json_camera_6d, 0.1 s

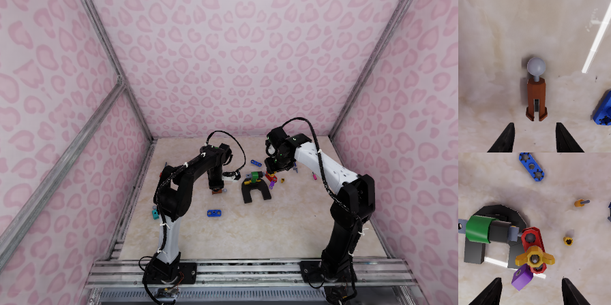R 205 76 868, -5 43 90, 95 -26 18, 56. L -66 165 930, -6 65 76, 16 75 -64, 41. Camera 872, -1 -66 -75
{"right": {"position": [0.205, 0.076, 0.868], "rotation": [-0.310, -0.867, 0.390, 0.949, -0.259, 0.178], "gripper": 0.056}, "left": {"position": [-0.066, 0.165, 0.930], "rotation": [0.985, -0.086, 0.149, 0.162, 0.753, -0.638], "gripper": 0.041}}

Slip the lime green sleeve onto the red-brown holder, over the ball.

{"right": {"position": [0.205, 0.076, 0.868], "rotation": [-0.309, -0.867, 0.391, 0.950, -0.259, 0.178], "gripper": 0.056}, "left": {"position": [-0.068, 0.181, 0.948], "rotation": [0.985, -0.082, 0.153, 0.162, 0.751, -0.641], "gripper": 0.041}}
